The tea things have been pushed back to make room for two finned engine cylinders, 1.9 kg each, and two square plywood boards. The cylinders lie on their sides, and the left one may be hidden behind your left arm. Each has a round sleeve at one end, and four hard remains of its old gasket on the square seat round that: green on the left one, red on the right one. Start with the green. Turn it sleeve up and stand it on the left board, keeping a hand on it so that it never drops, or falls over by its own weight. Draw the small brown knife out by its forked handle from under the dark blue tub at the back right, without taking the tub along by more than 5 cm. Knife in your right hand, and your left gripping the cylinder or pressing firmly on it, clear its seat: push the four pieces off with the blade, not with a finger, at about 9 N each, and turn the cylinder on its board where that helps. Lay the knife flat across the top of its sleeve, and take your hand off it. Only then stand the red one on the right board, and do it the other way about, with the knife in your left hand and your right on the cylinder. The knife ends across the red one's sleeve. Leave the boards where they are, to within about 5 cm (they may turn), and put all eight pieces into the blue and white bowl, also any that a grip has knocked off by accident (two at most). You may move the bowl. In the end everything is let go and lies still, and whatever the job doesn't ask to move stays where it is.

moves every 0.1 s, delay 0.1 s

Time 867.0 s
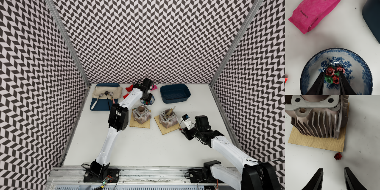C551 R569712346464579550584503554035 L508714413518592536592498460030

R505501505502503499500 L478455490497495497500
R504501504502503499500 L460455492495489493500
R504501503 L438475485489484490506
R503502502 L423489484486479488506
R502501501 L434509476484484490500
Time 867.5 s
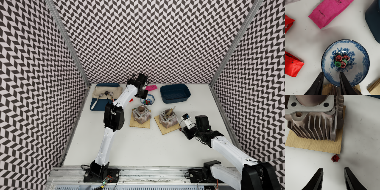C551 R570712347466578553585502553035 L495704410519593532595492469034

L456520472485491492500
L486522474489498493500
L507517478492502494500
L513503488497502494500
L511493495500502496500
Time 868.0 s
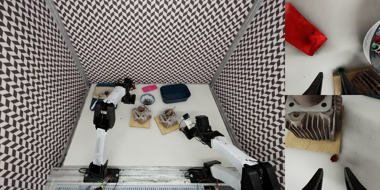C551 R570712347467578553585501552035 L477714402520597516597482483035

L509492495500501497500
L507493494
L507493494
L507493494
L506493495
